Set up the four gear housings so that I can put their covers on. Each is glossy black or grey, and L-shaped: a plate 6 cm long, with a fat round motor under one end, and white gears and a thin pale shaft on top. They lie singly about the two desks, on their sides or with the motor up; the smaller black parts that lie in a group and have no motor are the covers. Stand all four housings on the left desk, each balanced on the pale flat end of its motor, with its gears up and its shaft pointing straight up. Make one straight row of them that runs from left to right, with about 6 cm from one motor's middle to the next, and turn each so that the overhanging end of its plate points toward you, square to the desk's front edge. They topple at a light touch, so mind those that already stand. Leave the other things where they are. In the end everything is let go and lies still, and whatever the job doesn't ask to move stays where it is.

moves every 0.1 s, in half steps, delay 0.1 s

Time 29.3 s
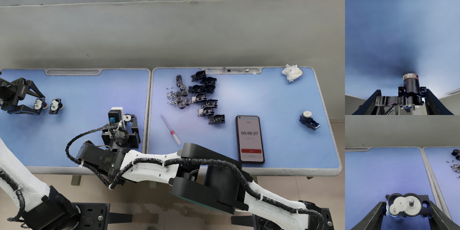C566 R453670325502535594600500498071 L378671339545589498504500600071

R502498500500500500521 L500498498500500502520
hold
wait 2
R502492498 L498492498
R502486494 L494484500
R509470482498500496500 L492460496498502500500
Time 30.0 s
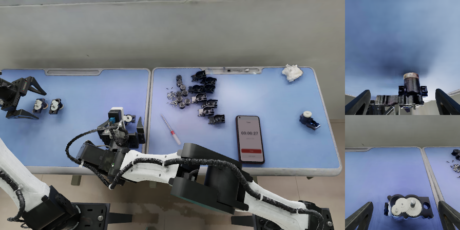C566 R453670325502535594600500498092 L378672338545589498503501600091

R516452469497502490500 L491436489496502498500
R539414450493506488460 L505408490502520504500
R558372437491512489460 L521398485508538508500
R595368453488518501479 L567414482513560515495
R627390477487524509500 L605424484523578521495
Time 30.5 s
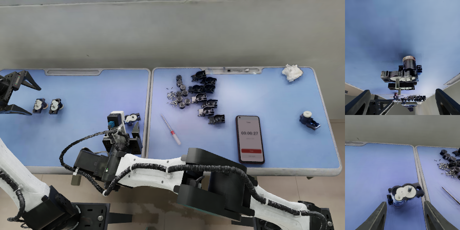C566 R458663318506539592600493496053 L378663338544590495510500599090

R668440497484528505500 L637436478527588524500
R684486506478528499500 L641452480529590524500
R693512517474528495500 L631468485529586524500
R693514517472526494500 L623476487529584524500
R688506512472524496500 L623478489529584522500
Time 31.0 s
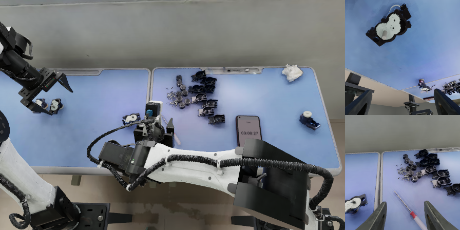C566 R489652317520546586598492481053 L409653331530594483560495580087

R680500508474522499500 L625476489529584522500
R676502508474522499500 L627476493533584520500
R674508508472520494500 L626476495533584518500
R672510510472516494500 L624488505535580516500
R668510509472514494500 L621500517539576512500
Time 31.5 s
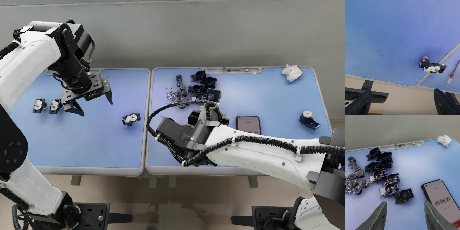C566 R531652321539557572591485462053 L442651325509598482596497528087

R666510511474512495500 L583532521534562510500
R661510515474510495500 L547556523530548506500
R661512515474508495500 L509556517520528505500
R659510517474506495500 L493544514512514505500
R649508518480506497500 L497518520512508503500
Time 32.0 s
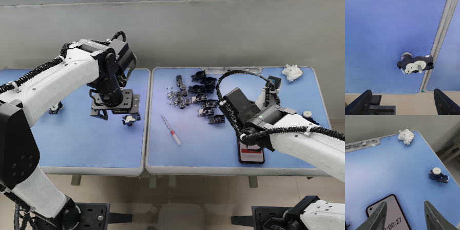C566 R565653323553564556583475450053 L452660321500599486600500501087

R639508524484504497500 L501506524512506501500
R613520524488500499500 L501502524512506501500
R593528527494498502500 L501502522512506501500
R553540517494494502500 L501502520510506501500
R526550507490492503500 L501500520510506501500
